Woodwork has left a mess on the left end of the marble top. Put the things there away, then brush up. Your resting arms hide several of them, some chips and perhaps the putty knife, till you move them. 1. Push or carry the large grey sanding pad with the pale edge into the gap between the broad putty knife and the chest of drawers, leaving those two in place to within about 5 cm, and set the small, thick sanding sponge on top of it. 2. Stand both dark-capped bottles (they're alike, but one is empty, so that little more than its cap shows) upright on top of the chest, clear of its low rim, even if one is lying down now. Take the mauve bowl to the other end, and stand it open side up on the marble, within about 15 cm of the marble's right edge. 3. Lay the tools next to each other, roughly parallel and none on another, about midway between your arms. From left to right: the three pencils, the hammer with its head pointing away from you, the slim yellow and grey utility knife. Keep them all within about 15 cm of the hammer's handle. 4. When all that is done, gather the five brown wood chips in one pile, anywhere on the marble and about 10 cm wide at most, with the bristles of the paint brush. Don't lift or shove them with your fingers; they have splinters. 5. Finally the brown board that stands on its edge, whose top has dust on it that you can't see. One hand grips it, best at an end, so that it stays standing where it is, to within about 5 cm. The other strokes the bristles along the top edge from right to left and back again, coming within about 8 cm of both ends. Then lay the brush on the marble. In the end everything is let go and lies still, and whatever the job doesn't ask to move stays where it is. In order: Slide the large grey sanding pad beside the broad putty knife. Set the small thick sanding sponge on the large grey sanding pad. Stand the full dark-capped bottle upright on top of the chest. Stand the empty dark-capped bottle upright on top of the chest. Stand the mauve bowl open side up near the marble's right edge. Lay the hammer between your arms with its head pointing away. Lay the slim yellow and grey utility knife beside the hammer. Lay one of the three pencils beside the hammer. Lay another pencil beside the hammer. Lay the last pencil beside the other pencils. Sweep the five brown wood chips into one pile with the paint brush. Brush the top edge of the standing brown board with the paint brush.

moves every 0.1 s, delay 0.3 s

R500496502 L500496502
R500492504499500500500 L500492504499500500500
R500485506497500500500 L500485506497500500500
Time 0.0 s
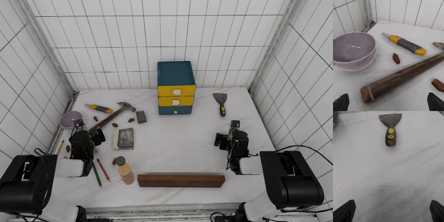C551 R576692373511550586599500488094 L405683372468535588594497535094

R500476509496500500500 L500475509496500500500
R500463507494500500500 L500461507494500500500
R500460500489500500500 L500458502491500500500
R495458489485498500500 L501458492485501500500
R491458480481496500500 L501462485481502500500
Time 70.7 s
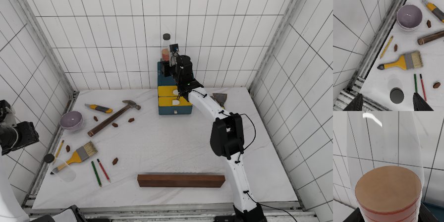C551 R499629443463507593593502537083 L384630328474585546588501548060

R522473462502503499500
R519453454507502501500
R514443451510501503500
R488454451510496504500
R465475453507492503500
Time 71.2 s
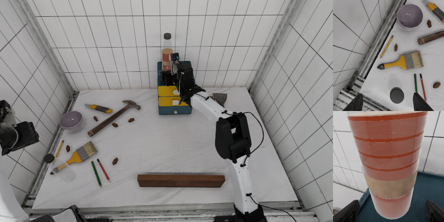C551 R504636432465518592593501536084 L384630328474585546588501548060

R446495452505489502500
R439508450502487501500
R443508446502487501505
R449498444504488502505
R454490441506488504505
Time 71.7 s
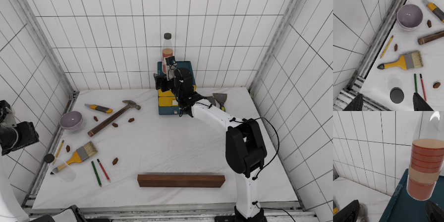C551 R485636411451515586587501550085 L384630328474585546588501548060

R456486439506488505500
R457489438506488505500
R458493439505488505500
R458502442504489504500
R458509445502489503500
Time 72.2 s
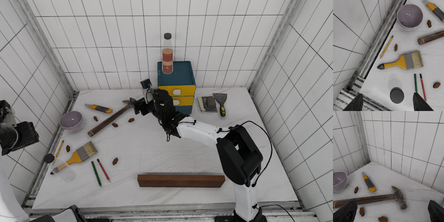C551 R464642388435516574575501566090 L384630328474585546588501548060

R456512447502489503500
R454518449502489503500
R452529449501489502500
R452537448500489501500
R455537445500489501500
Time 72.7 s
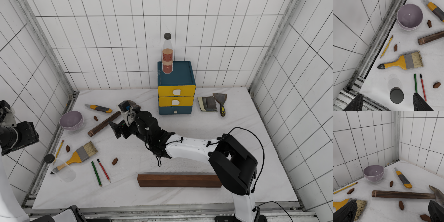C551 R442648360419512558558502581090 L384630328474585546588501548060

R457531443501489502500
R461525442501489503500
R464522442501489503500
R469514450501491504500
R473508458501493505500
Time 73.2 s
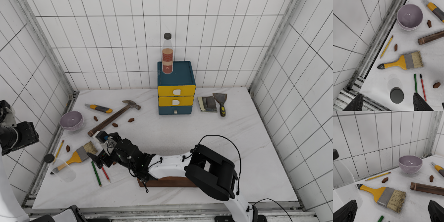C551 R424664336410515542543502590090 L384630328474585546588501548060

R474499476502496505500
R473495491502498505500
R478494504501501504500
R484497509501502503500
R492501508
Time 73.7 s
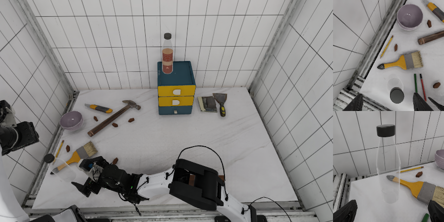C551 R413670316405513530530502595090 L384630328474585546588501548060

R496504507
R498504506
R499502506
R499502506
R500502506
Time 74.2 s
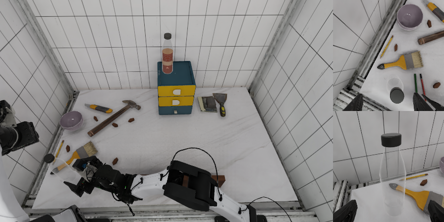C551 R409669317405510530530503595090 L384630328474585546588501548060

R500502505
R500502505
R500502506
R500502505
R500502506
R500502506
R500502505
R500502505
R500502505
R500502506
R500502505
R500502505
R500502505
R500502505
R500502505
R500503504
R500503502
R500502501
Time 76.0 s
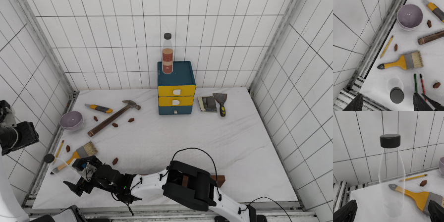C551 R408669318405509530531503595090 L384630328474585546588501548060

hold
hold
hold
R495502501501499499500
R490504503502498498500
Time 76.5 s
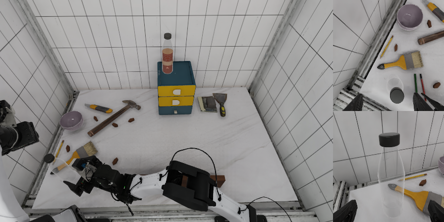C551 R408670318405510531531502595090 L384630328474585546588501548060

R477508507502498498500
R467514511502498498500
R465517513501499498500
R468521513501499496500
R475519511500498495500
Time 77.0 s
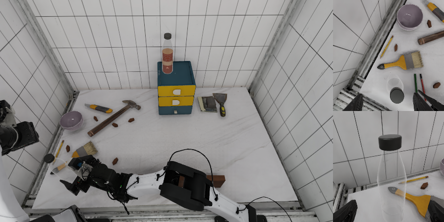C551 R400670320405508531531502595090 L384630328474585546588501548060

R479514509500498496500
R486510507501498497500
R490508504501498497500
R495508502501498497500
R497507500501498497500
